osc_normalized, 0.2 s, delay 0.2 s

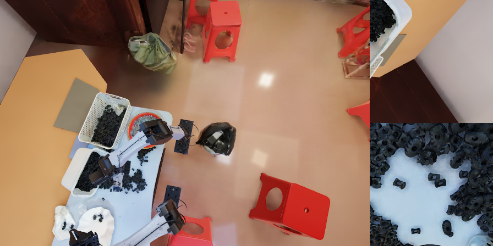R 282 43 96, 11 -7 -99, 99 12 10, 22. L 307 305 357, 81 -33 -48, 58 57 59, 9. Camera -53 49 1115, 5 -29 -96, -98 -19 0

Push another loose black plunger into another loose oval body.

[-0.001, -0.067, 0.141, 0.180, -0.074, 0.100, 1.00, 0.000, 0.000, 0.000, 0.000, 0.000, 0.000, 1.00]
